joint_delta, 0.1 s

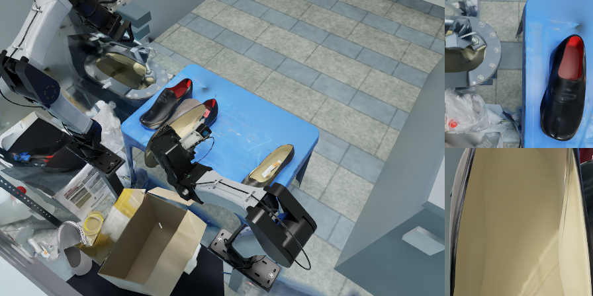R joints 85 70 36 8 35 76, 128 38 196, 64 69 -35, 15 -55 -82, 71. L joints 13 76 99 -84 7 10, 275 353 318, 49 -1 -87, 1 -100 2, 92. Camera -226 -368 943, 45 29 -84, 57 -82 2

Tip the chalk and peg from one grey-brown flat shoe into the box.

R455526513469516453460
